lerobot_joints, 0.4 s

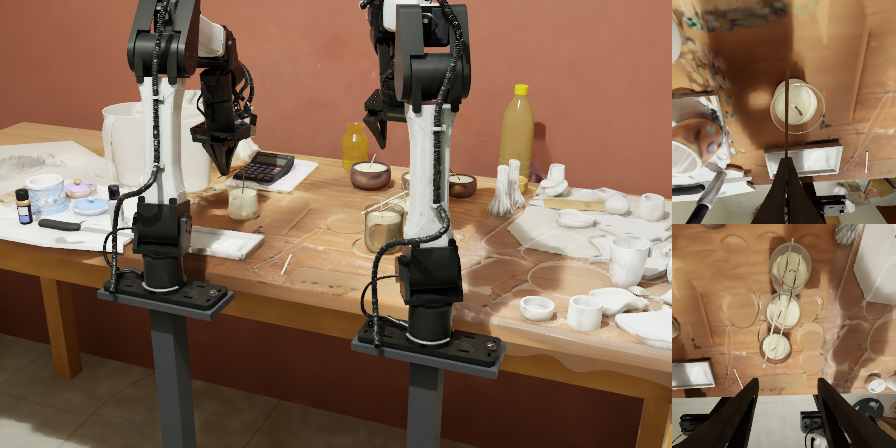R joints 27 99 98 -78 7 29, 322 -75 204, 22 -2 -97, -5 -100 1, 60. L joints 12 102 82 -67 2 16, 330 285 112, 5 -2 -100, -8 -100 2, 1. Camera -957 -442 602, 86 33 -38, 36 -93 0
{"right_j1.pos": 27.5, "right_j2.pos": 98.6, "right_j3.pos": 97.7, "right_j4.pos": -77.8, "right_j5.pos": 6.8, "right_j6.pos": 29.5, "right_grip.pos": 63, "left_j1.pos": 11.9, "left_j2.pos": 102.0, "left_j3.pos": 81.5, "left_j4.pos": -67.1, "left_j5.pos": 1.8, "left_j6.pos": 16.2, "left_grip.pos": 1}

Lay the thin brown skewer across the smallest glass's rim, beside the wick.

{"right_j1.pos": 27.5, "right_j2.pos": 98.6, "right_j3.pos": 97.7, "right_j4.pos": -77.8, "right_j5.pos": 6.8, "right_j6.pos": 29.5, "right_grip.pos": 63, "left_j1.pos": 11.6, "left_j2.pos": 103.0, "left_j3.pos": 85.1, "left_j4.pos": -67.0, "left_j5.pos": 1.2, "left_j6.pos": 10.2, "left_grip.pos": 0}
